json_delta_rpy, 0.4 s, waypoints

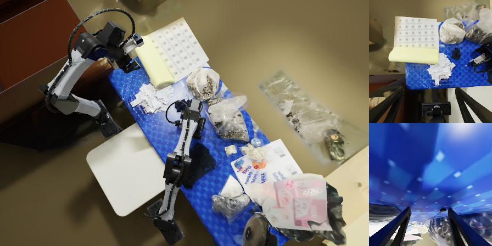R 396 -35 14, 22 -25 -94, 76 65 0, 70. L 282 350 314, 47 -1 -88, -3 -100 0, 93. Camera 185 -204 1256, 13 20 -97, 83 -56 0

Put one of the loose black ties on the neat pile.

{"right": {"position": {"x": 4.5, "y": -5.2, "z": 1.0}, "rotation": {"roll": -0.1, "pitch": 0.2, "yaw": -0.5}}}
